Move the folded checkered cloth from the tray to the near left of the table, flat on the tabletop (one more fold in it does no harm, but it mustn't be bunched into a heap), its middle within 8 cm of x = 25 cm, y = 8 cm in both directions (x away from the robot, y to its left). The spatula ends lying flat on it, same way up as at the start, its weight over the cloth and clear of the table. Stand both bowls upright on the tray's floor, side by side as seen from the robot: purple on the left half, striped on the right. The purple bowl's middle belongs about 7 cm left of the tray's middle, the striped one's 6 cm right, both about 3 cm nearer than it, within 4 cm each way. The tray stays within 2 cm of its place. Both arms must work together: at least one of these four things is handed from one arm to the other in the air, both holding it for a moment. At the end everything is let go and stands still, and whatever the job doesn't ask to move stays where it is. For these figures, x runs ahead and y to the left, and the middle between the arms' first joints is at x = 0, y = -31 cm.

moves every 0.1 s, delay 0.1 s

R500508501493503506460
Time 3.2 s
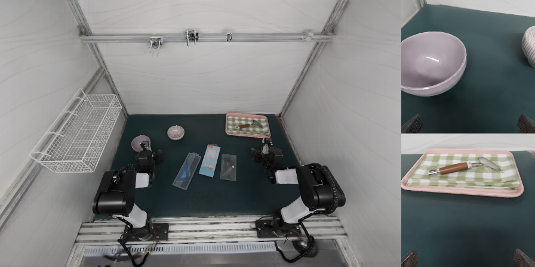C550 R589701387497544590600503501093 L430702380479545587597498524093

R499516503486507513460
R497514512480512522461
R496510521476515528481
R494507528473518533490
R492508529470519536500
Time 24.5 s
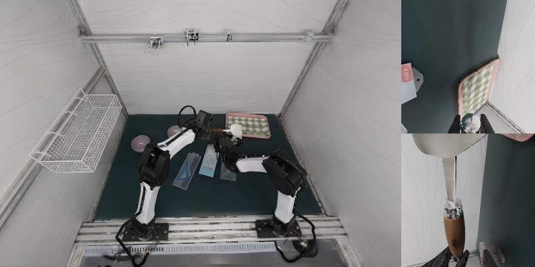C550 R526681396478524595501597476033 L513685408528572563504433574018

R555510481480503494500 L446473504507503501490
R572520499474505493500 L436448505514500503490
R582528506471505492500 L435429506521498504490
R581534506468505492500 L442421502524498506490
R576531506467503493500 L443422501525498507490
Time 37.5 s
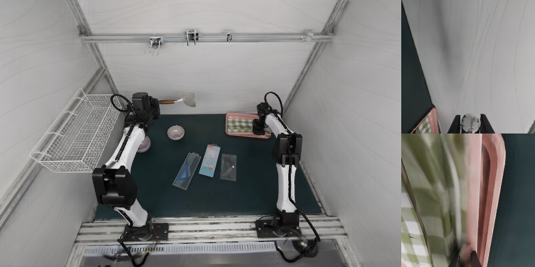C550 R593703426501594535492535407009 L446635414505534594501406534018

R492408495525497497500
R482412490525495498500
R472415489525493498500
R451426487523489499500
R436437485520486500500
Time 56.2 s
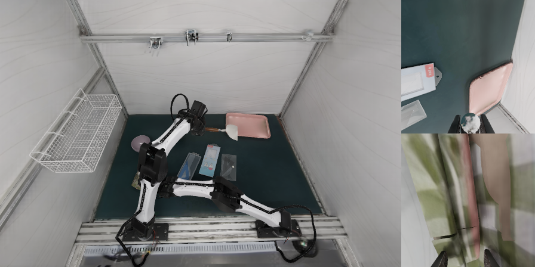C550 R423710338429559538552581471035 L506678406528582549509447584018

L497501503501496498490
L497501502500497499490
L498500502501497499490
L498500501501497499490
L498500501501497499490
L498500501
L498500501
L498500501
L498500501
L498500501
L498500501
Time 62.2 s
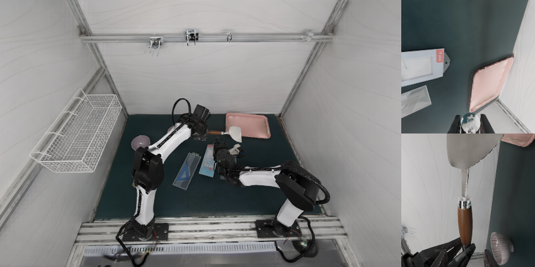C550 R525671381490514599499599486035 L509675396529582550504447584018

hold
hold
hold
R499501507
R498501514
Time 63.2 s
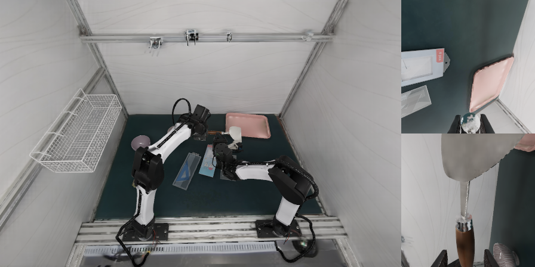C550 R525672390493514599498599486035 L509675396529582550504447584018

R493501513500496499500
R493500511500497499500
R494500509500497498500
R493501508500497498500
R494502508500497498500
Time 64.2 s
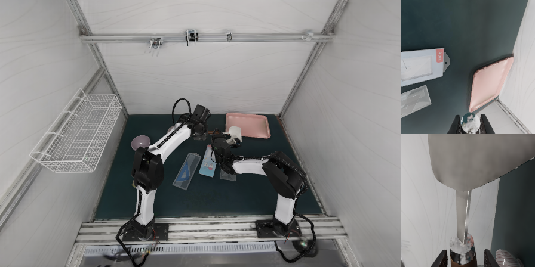C550 R524673398492514599498599486035 L509675396529582550504447584018

R495500499500497498500
R495500499500497499500
R495500500500497499500
R495500500500497499500
R496500500500497499500
R496500499500497499500
R496500499500497499500
R496500499
R496500499
R496500499
R496500499
R497500499
hold
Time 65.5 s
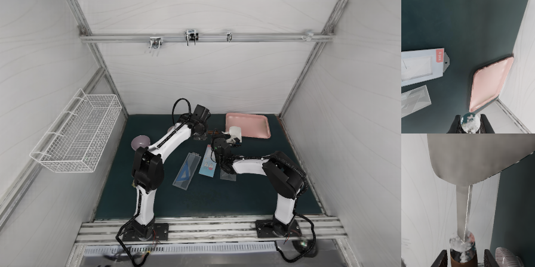C550 R523673398490514599498599486035 L509675396529582550504447584018

hold
hold
hold
hold
R501500500500500500492
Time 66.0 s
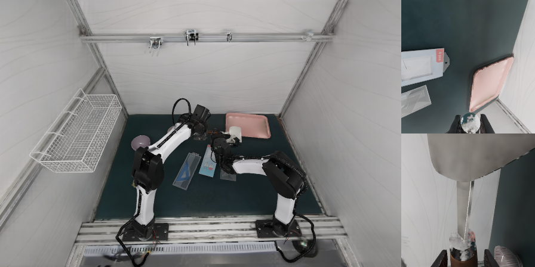C550 R522673398489514598499599486035 L509675396529582550504447584018

R501500500500500500492
R501500500500500500484
R501500500500501500484
R501500500500501500486
R501500500500501500488
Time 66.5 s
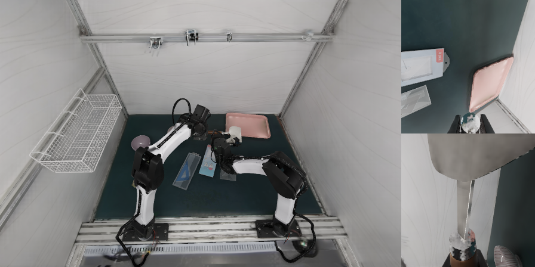C550 R522673398489514598500599486018 L509675396529582550504447584018

R501500500500501500492
R501500500500501500492
R501500500500501500492
hold
L500501500500500500516
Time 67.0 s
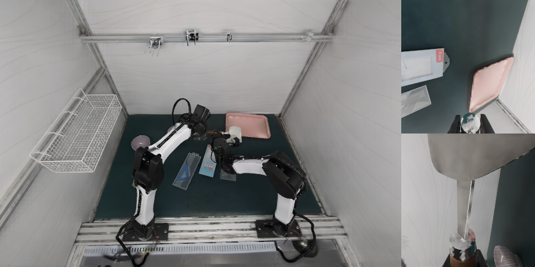C550 R522673398489514598500599486018 L509675396529582550504447584018

L500501500500500500516
L500501500500500500512
R500498500 L499502499
R499497500 L498503498
R499497500 L498503498
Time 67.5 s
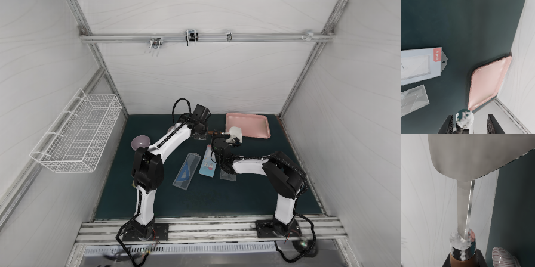C550 R523673398490515598501599485018 L510674397530581551504446584032

R499497500 L498503498
R500497501 L498503498
R500497501 L489496494499501501500
R499497501 L480490490499503501500
R499497500 L465484485499505501500
R499497500 L452482480498508503500
R499498500 L438493473497520508500
R499497500 L434506465496532514500
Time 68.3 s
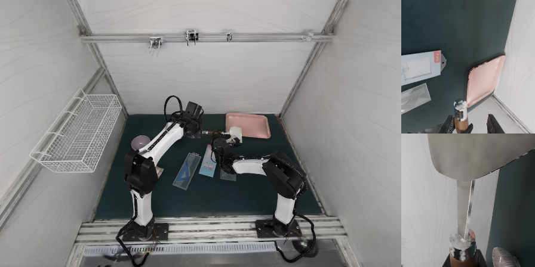C550 R523673398491515598500599485018 L497665395531579553507442581032

R499497500 L437523455495545520500
R500497501 L445531448494554523500
R500497501 L451533444494559524500
R499498501 L452532443494561523500
R499497500 L450530443494561523500
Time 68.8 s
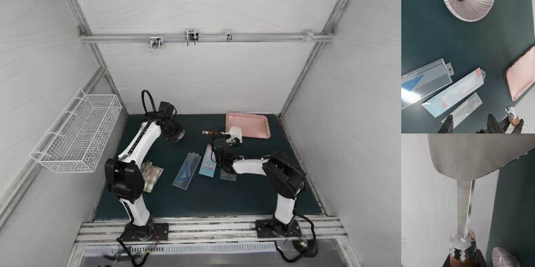C550 R523673398491515598500599485018 L472671382532589533560454565032

R499498500 L449528444495561523500
R499497500 L449526445495561523500
R499497500 L448525447494561523500
R499498500 L446525449494559523500
R499497500 L444525450494558524500
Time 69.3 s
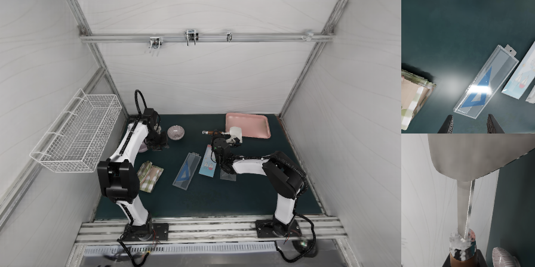C550 R523673398491515598500599485018 L452679367520597514597478511032

R499497500 L448524451493553522500
R499498501 L452521455493549520500
R500497501 L464517462493536514500
R500498501 L474515467493525509500
R499498500 L485510477494515505500
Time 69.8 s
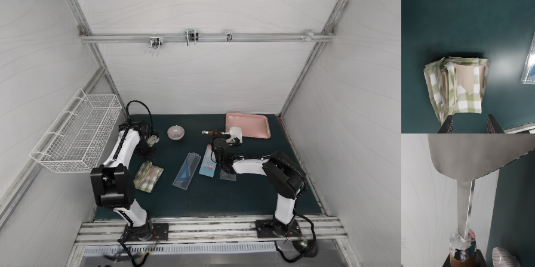C550 R523673398491515598500599485018 L436686354502600504593500463032

R499498500 L493508483495509502500
R499498500 L497506488495505501500
R499497500 L498506488495503500500
R499497500 L499506487495502500500
R499498501 L499506487495502499500
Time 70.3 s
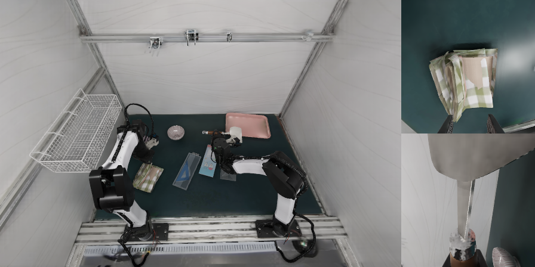C550 R523673398491515598500599485018 L434686354500600504591502458032

R500497501 L499506487495501499500
R499498501 L500506487495501499500
R499498500 L500506487495501499500
R499498500 L500506487495501499500
R499498500 L500506487495501499500
R499498501 L500506487495501499500
R499497501 L500506486495501499500
R500497501 L499504488495501499500
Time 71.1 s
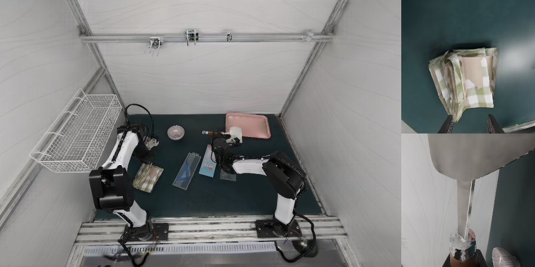C550 R523673398491515598500599485018 L434687353500600503590502457033

R499498500 L499502491497500499500
R499497500 L500501493
R499498500 L500501493
R500498501 L500501493
R499498501 L500501493
R499497500 L500502493497500500500
R499497500 L500502493497500500500
R499497500 L500502493497500500500
R499497501 L501502493497500500500
R499498500 L501502493497500500500
R499498501 L501501494
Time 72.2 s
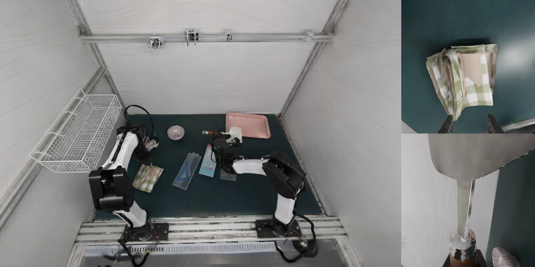C550 R523673398491515598500599485018 L434687352500600502590501457032

R499498501 L501501495
R500498501 L501501495
R499497500 L501501495
R499497500 L501501495
R499498500 L501501495
R500497501 L501501496
R500498501 L500501497
R499498501
R499498500
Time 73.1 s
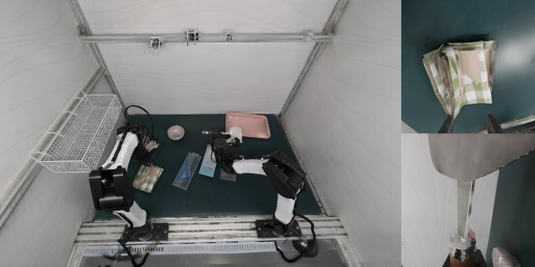C550 R523673398491515598500599485018 L434687351500600501590500457033

R499497500
R499497500 L497502503504498507524
R499498500 L493503507508495514524
R499498501 L492505509512493521513
R500497501 L493506513516492525500
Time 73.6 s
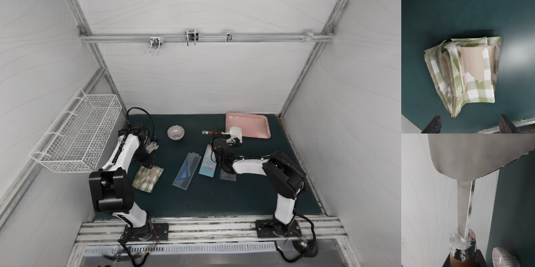C550 R523673398491515598500599485018 L433689349490599503590510458056

R500497501 L493508513517492527500
R499498500 L493507513518491528500
R499498500 L493506514519491528500
R499497500 L493505513520491528500
R500498501 L494504512520491527500
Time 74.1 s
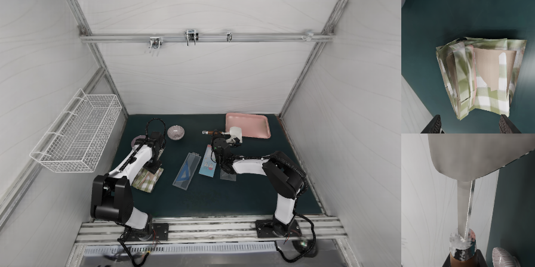C550 R523673398491515598500599485018 L434695348458590514582544463056

R499497500 L495503511520492526500
R499498500 L498504510516494521500
R499498500 L500507507510496517500
R500498501 L499505506507497511500
R500498501 L497502506506497507500
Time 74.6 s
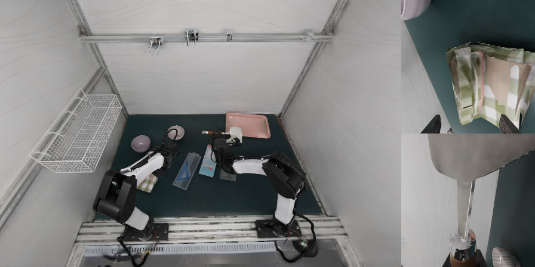C550 R523673398491515598500599485018 L435698349439576523570565470056

R499498500 L496499506505497504500
R499497500 L497499506504498503500
R499498500 L498500505503498503500
R499497501 L498500505503498503500
R499497500 L498500505503499503500
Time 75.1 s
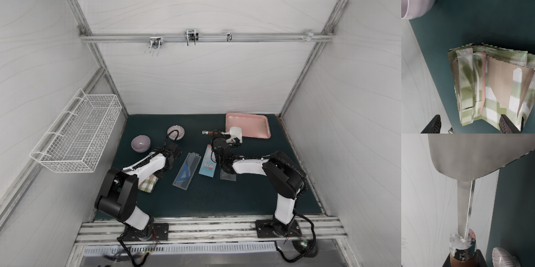C550 R523673398491515598500599485018 L435698349437574523569567473056

R499497500 L498501505502499503500
R499497501 L499501505502499503500
R500498501 L499501504502499502500
R500497501 L499501504502499502500
R499497500 L499501504502499502500
R499498500 L499501504502499502500
R499498500 L499501504502499502500
R500497501 L499501504502499502500
R499497500 L499501503
R499497500
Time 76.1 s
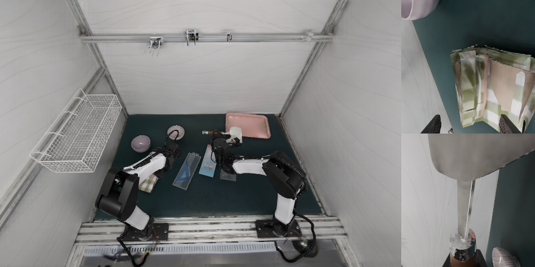C550 R523673398491515598500599485018 L434698350436573524568569475056

R499497500
R500498501
R500498501
R499498500 L501504500499500498491
R499498500 L501508500497499495491
R499498500 L502513500496499491490
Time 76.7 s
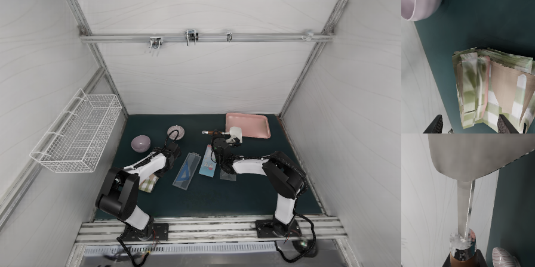C550 R523673398491515598500599485018 L434698350436572525568569475048

R499498500 L504517500494499487495
R499497500 L505519499493499484500
R499498500 L507520499493499483500
R500498501 L506518500493500484500
R500498501 L504516501494501485500
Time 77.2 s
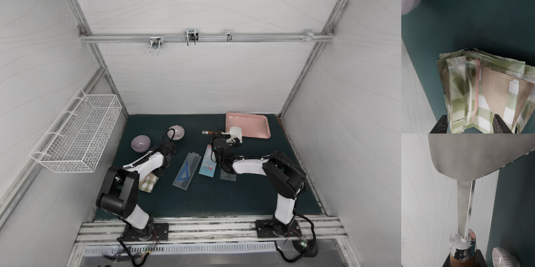C550 R523673398491515598500599485018 L434704350445582519578558475044

R499498501 L499513503494502486500
R499497500 L495510505495503487500
R499498500 L493508506496503488500
R499497500 L493507507496504489500
R499498500 L497505507497504491500
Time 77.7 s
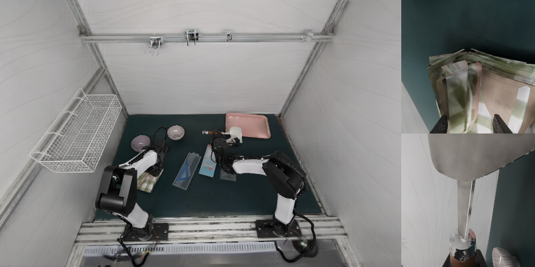C550 R523673398491515598500599485018 L430707350453587513584548475044

R499498500 L498505507498504493500
R499497501 L499504508499504493500
R499497501 L499504508499504493500
R500498501 L500504508499503494500
R499498500 L501505507500503494500
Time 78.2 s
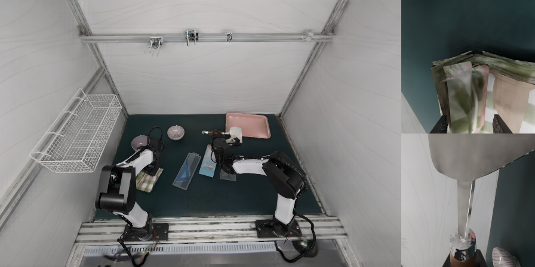C550 R523673398491515598500599485018 L426708351457590512585545473044

R499497500 L501505507500503495500
R499497500 L499505508501503495500
R499497501 L500504507500503495500
R499498500 L502504505500503495500
R499498500 L503503504500502496500
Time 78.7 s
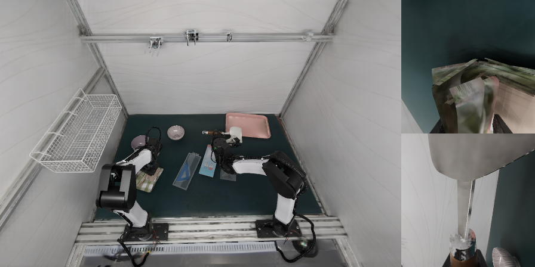C550 R523673398491515598500599485018 L425710352458590512586543472044

R499497501 L504502503500502496500
R500497501 L504502503500502496500
R500498501 L504501503500502496500
R499498500 L504501503500502496500
R499497500 L504501503500502496500
R499497500 L504501503500502496500
R499498500 L504501503500502496500
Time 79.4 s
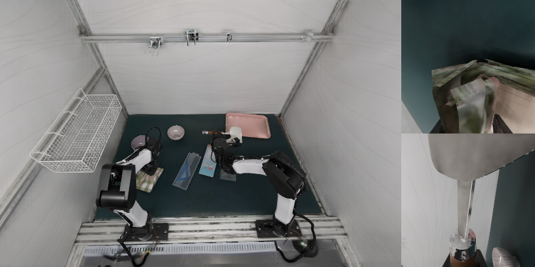C550 R523673398491515598500599485018 L425710353459590512586543472044

R499498500 L503501503500502497500
R499498500 L502500503
R500497501 L502500502
R500497501 L501500502
R500498501 L501499502
